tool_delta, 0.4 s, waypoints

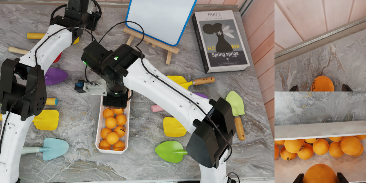R -4 726 279, -4 100 3, 7 -3 100, 39. L -115 785 652, 13 62 77, 94 16 -29, 55. Camera 856, 8 92 39, 100 -9 0

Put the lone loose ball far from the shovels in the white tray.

R497497501501497498497 L507497498501503499501
